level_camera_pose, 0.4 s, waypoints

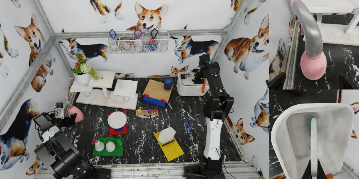R 416 725 703, 0 90 44, 3 -44 90, 7. L -429 755 445, 5 51 86, 100 1 -7, 90. Camera 884, -1 76 65, 100 1 0
R604681426500590544503456590007 L393689361505551586600501493090

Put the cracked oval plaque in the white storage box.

R602691425499594534502466594000 L394689361507550586600499492091
